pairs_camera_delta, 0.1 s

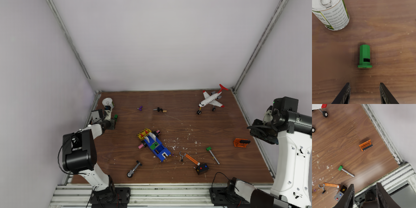R 456 137 648, 22 34 91, 85 39 -35, 37. L -303 122 987, 7 -4 100, 100 5 -7, 46. Camera 879, -4 -64 -77

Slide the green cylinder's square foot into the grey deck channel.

R: position x=+0 y=+0 z=+0 grip=+1 | L: position x=+1 y=-3 z=+0 rotation rx=+0.8 ry=+0.6 rz=+0.2 grip=+1
